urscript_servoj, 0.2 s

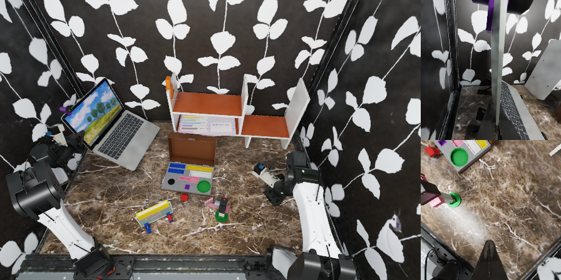R joints -10 66 57 -67 -20 -53, 226 -284 152, 29 29 -91, 71 -71 0, 0. L joints 36 116 61 59 51 -14, 484 495 191, 96 -26 4, -27 -94 21, 4. Camera -131 -64 882, 65 -1 -76, 0 -100 2
servoj([-0.1761, 1.1453, 0.9942, -1.1733, -0.3491, -0.9187]) # right
rq_move(255) # right
servoj([0.6261, 2.0285, 1.0585, 1.0336, 0.8944, -0.2508]) # left
rq_move(245) # left

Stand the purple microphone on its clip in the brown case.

servoj([0.6247, 2.0237, 1.0570, 1.0389, 0.8967, -0.2408]) # left
rq_move(255) # left
